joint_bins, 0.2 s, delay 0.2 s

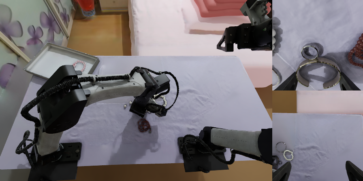R joints -12 77 99 -83 -5 -11, 281 -356 309, 50 -2 -87, 0 -100 2, 94. L joints -64 124 93 -59 0 55, 179 -55 13, 0 1 -100, -88 48 0, 68. Camera -32 -6 617, 45 -5 -89, -5 -100 3

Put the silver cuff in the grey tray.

128 128 128 128 128 128 255 128 122 139 106 127 129 75
